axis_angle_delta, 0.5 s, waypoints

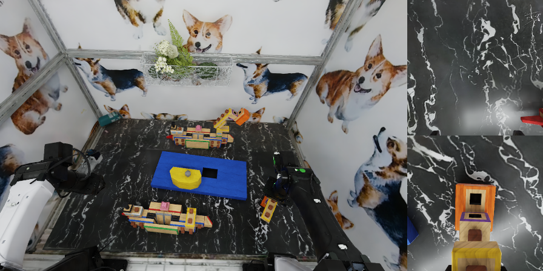R 238 -335 124, 19 -12 -97, -53 -85 0, 31. L 249 342 167, 37 -6 -93, -15 -99 0, 53. Camera -49 -51 803, 65 0 -76, 2 -100 2

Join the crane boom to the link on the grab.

right position: 0.2 -0.1 -0.6; rotation: -0.33 -0.56 -0.76 2.3; gripper: 0.0
left position: 0.0 0.0 0.0; rotation: -0.51 -0.27 -0.82 0.1; gripper: 5.4
